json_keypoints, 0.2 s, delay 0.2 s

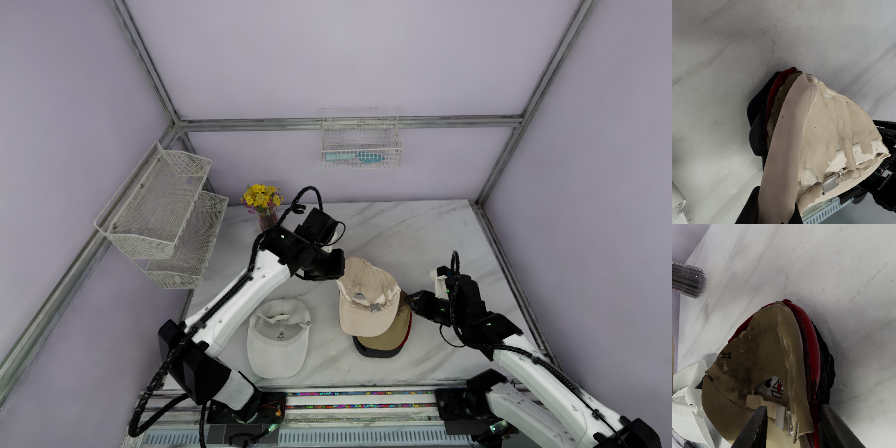R 240 -161 122, 55 50 -67, -6 -77 -63, 35. L 276 54 236, 23 -44 -87, -14 -90 42, 12. Camera -92 58 883, 64 0 -77, -1 -100 -1
{"right": {"points": [174.0, -221.3, 201.8, 241.6, -139.6, 139.2, 238.3, -182.0, 104.4]}, "left": {"points": [248.5, 107.7, 339.5, 273.6, 39.9, 242.4, 278.1, 68.8, 228.7]}}

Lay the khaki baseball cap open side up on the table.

{"right": {"points": [173.0, -221.8, 194.3, 240.3, -154.7, 120.5, 238.8, -170.1, 107.8]}, "left": {"points": [248.7, 108.0, 339.4, 274.6, 45.6, 239.8, 277.5, 63.5, 231.3]}}
